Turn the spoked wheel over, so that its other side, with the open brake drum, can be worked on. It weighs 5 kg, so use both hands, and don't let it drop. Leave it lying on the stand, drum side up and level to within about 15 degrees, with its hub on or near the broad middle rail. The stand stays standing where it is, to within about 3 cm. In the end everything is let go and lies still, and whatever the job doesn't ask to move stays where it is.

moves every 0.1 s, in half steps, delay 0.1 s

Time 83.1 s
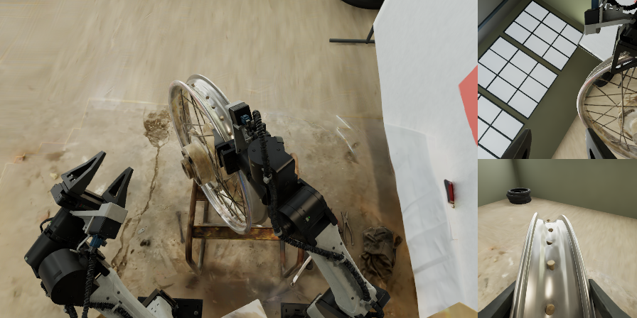C561 R495629341453521586588497548063 L450610310552475582557582489052

R445512491497486507490
R443512489497484507490
R438512486497482505490
R440512487497482505490
R443512489497482507490
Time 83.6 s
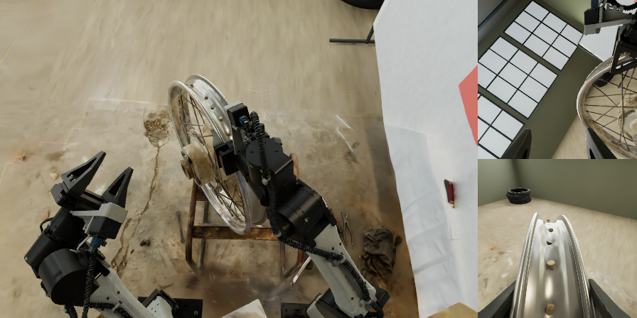C561 R495629341454521586588496548063 L450610310552475582557582489052

R445514491497482507490
R447514492495482507490
R447514492495484507490
R447514492495484507490
R449514492495484507490
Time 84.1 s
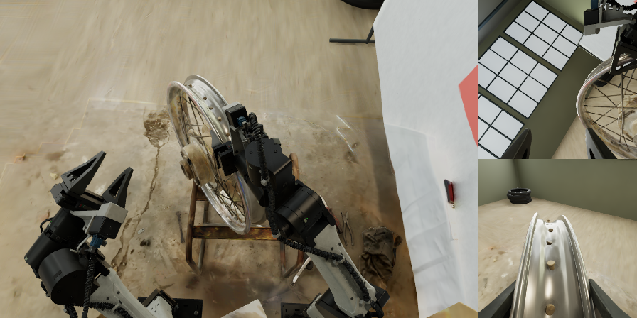C561 R494629340453520586587495549063 L450610310552475582557582489052

R454514495495484507490
R461514498494488509490
R467516498492490510490
R473516497490490510490
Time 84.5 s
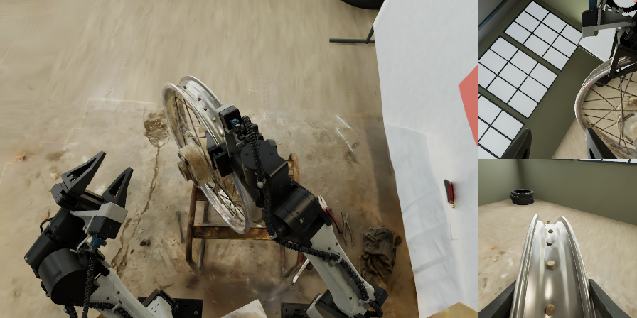C561 R491629340451518585586492551063 L450610310552475582557582489052

R475516495489490508490
R477516496489490508490
R477516496489492508490
R477516496489492508490
R477516496489492508490
R477516496489492508490
R477516496489492508490
R477516496489492508490
R477516496489492508490
R477516496489492508490
R477516496489492508490
R485514499488490513490
R494514501489488515490
R507514505487486517490
R518512507486484521490
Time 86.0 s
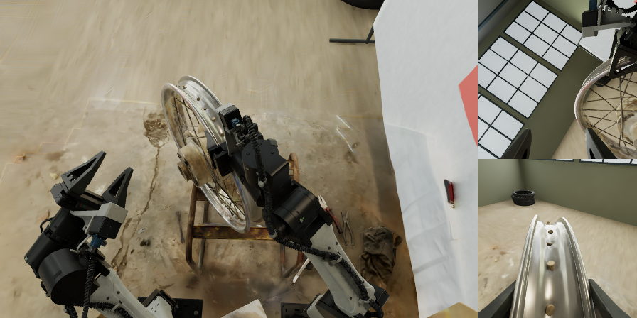C561 R492629340450518585585493552063 L450610310552475582557582489052

R524512509486484523490
R530510508485484525490
R523508504486476521490
R518508500487470519490
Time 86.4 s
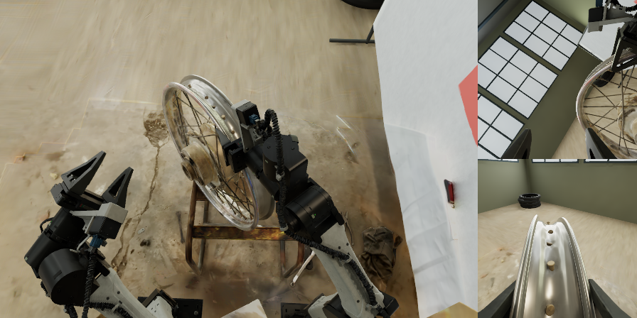C561 R497630342444516581582497557063 L450610310552475582557582489052

R517508505485468519490 L505502505498504500500
R517508503485466517490 L510504510496508501500
R518508507485464517490 L516506519492512502500
R520508510483462518490 L522506526490516502500
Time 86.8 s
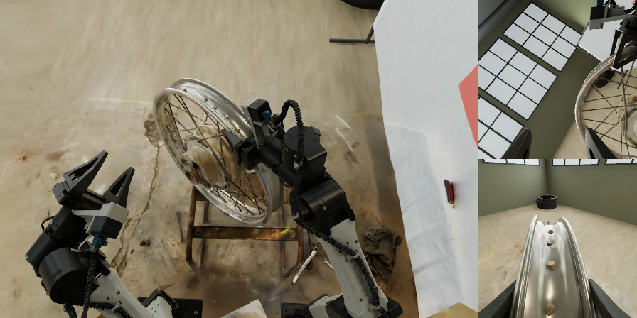C561 R499630343430514570571498571063 L451611310554475581556582488052

R525508511481460518490 L529508533487522505500
R527508513481460518490 L527516544482526504500
R527508513481458516490 L524524556476528503500
R527508511481458516490 L523530563472530504500
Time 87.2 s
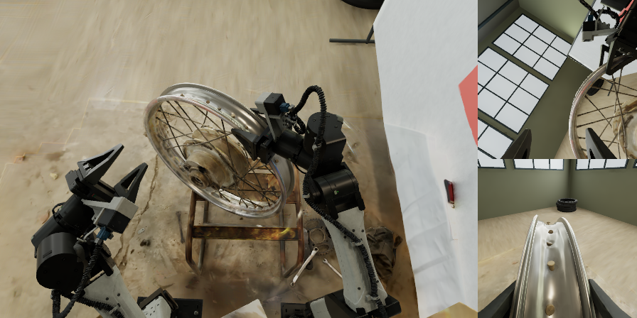C561 R504630345417511555555499584063 L457610313564479574551583479052

R524506509480456514490 L528530560473532505500
R524506507480456514490 L535530554475532505500
R524504505480456512490 L538530549475534507500
R521504504480458510490 L536530546477532507500
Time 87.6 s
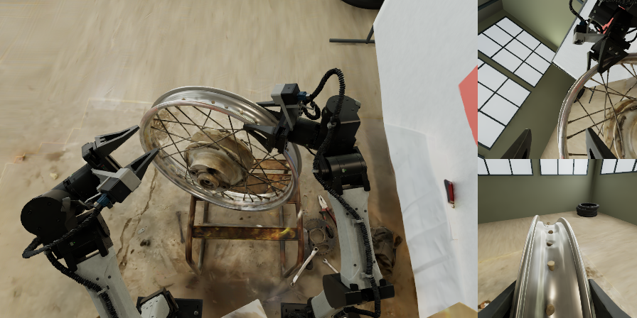C561 R509631349407507536536501593063 L461612324576488564546580461052

R516504497477470509490 L529522525483524507500
R513502493477480507490 L526522517485522505500
R515504493472490504490 L525518513487522505500
R518504500466498503490 L525516515489524506500
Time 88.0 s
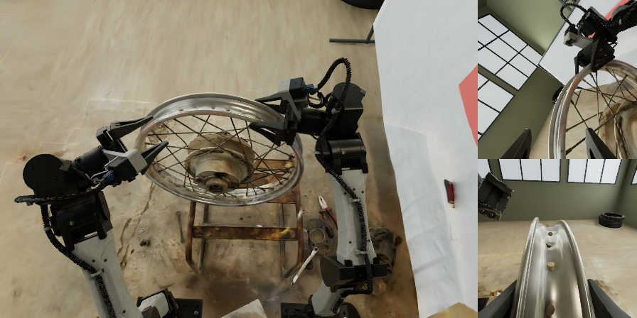C561 R510631350401502514514495599063 L465615330582495557540576449052

R522506510461508500490 L518514511493520504500
R524506518455516499490 L518514507493518504500
R526508527451524498490 L519512502495518503500
R529508533449528498490 L520510506493518504500
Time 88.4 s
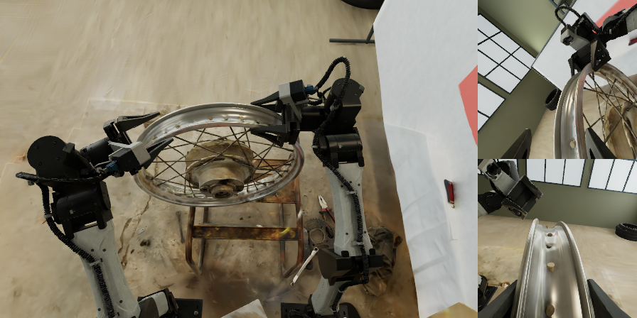C561 R509631347400501497497488599063 L467616332586497552536575444052

R530508537447534498490 L515510505495516503500
R531508541444536497490 L515510505495516503500
R532508547442538497490 L517510503495518503500
R533508553440544498490 L516506499496516503500
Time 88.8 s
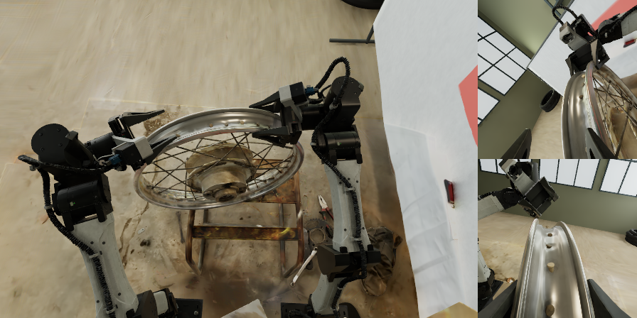C561 R509631345401501488488484598063 L468616335587499549534573441052

R534508548440544498490 L511508496496514503500
R534508546440544498490 L511508492498512500500
R533508544440544498490 L511504492500512502500
R533508544440544498490 L509504492500512502500
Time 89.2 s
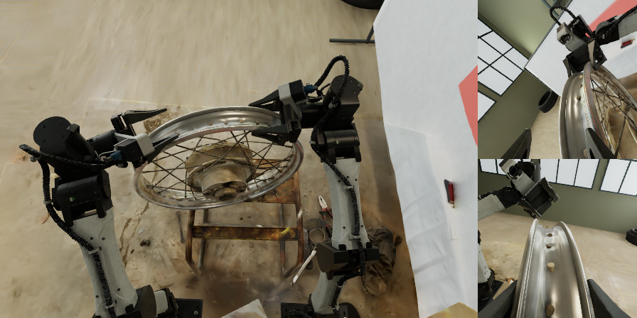C561 R509631346401501488488485598063 L469617335588501547532573439052

R533510544440544498490 L509504492500512502500
R529510541442542497490 L507502495500510500500
R527510542442542497490 L505500495500506500500
R524510540442540497490
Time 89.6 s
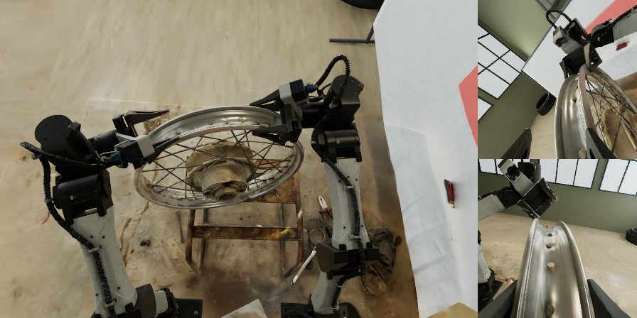C561 R510631346401501489489486598063 L470617334590501544529573438052

R520508537445540499490
R512508530451536498490
R506506521455530499490
R503506514459524498490
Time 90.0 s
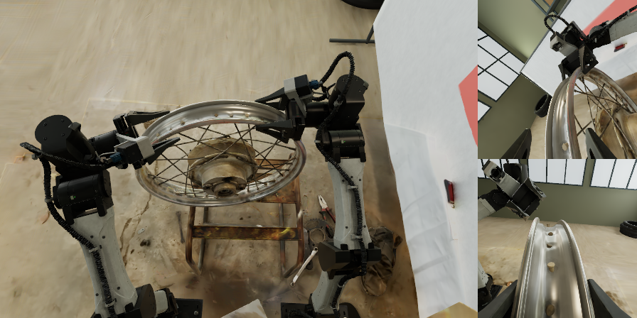C561 R512631350400501497497493600063 L470617334590501543529573438052

R502506510461522498490 L499502504
R501506506463520499490 L499502504
R501506504467516498490 L499502504
R500500500500500500490 L500500500
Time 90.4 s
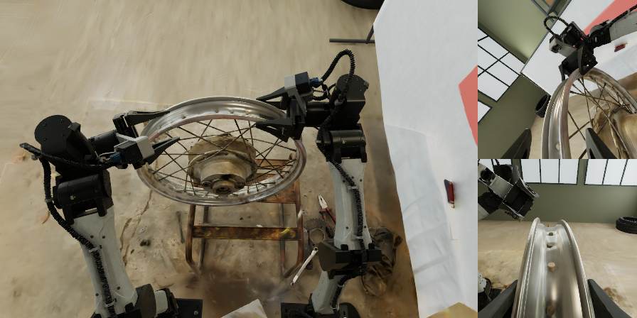C561 R512631351400501500500497600063 L470617334590501543529573438052

hold
R495498493
R489498484
R481496477
R476496470
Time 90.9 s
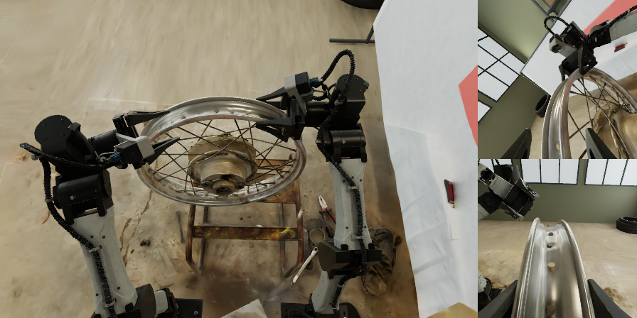C561 R512631351400501500500496600063 L470617334590501543529573438052

R473494465
R475494468
R478496472
R483496477494504499490
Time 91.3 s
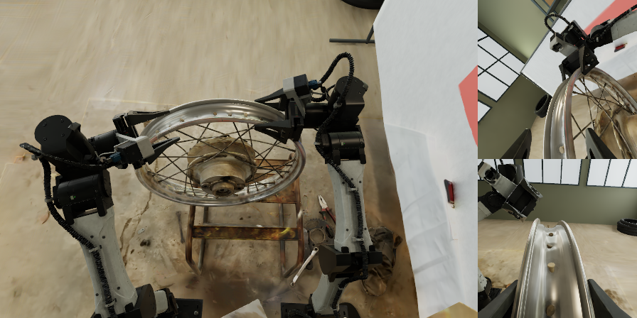C561 R511631349400500499499494600063 L470617334590501543529573438052

R488498480494506499490
R488498482494506499490
R488498482494506499490
R489498486492506500490
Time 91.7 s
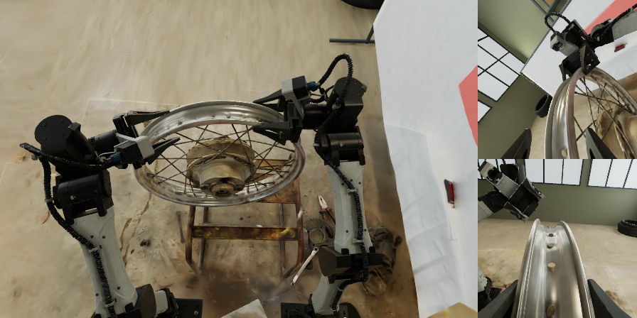C561 R510631348400500498498493600063 L470617334590501543529573438052

R492500491492506500490
R493500495490504500490
R493500497490502500490
R495500495492500500490
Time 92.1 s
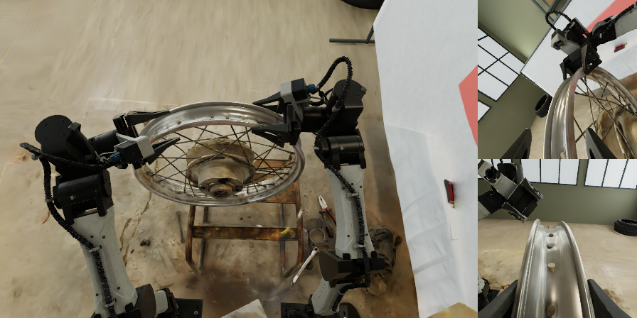C561 R510631347400501502502494600063 L470617334590501543529573438052

R495500493494496499490
R496500491496494499490
R496500491496492501490
R496500489496492501490
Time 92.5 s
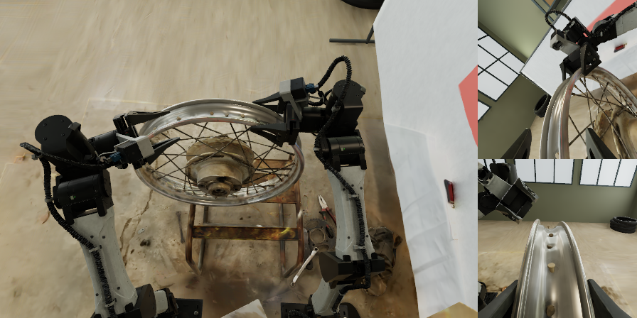C561 R510630348400501506505495600063 L470617334590501543529573438052

R498500490496492501490
R498500492496492501490
R498506492496492501490 L511506502503498505500
R498510492496492501490 L519512504506494511500
R498514492496492501490 L529518513510490518500
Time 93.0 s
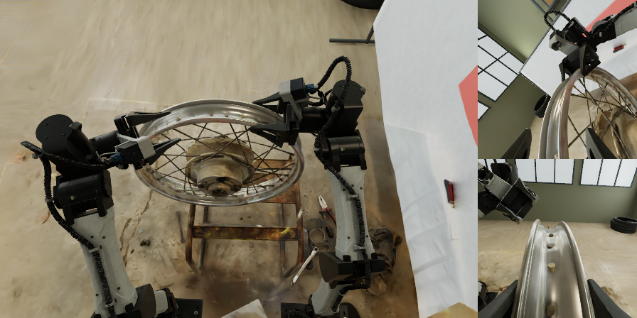C561 R510630347400501505505495600063 L472617333591502542528573437052

R497518496494494501490 L527532525508486521500
R496518503492496500490 L514536530504486518500
R498518509490498500490 L507540537501486514500
R497516515488500500490 L505532538503486514500
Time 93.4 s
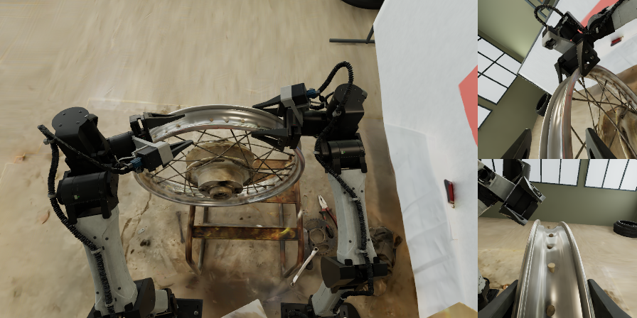C561 R510630345400501501501491600063 L477619333590507543523577441052

R497516517488502500490 L509526533505490513500
R496516519488502500490 L506520531504490511500
R496518521485504499490 L502514532504492509500
R496516521485506499490 L502510530504494507500
